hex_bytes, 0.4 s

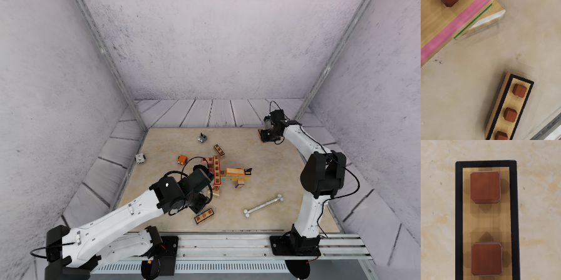R 332 633 559, -2 87 49, 100 -2 7, 31. L -42 611 192, 28 93 22, 75 -7 -65, 57. Camera 784, 0 76 65, 100 0 0

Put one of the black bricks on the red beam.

7E462F701928803622FFF5BB8599987838849F6617
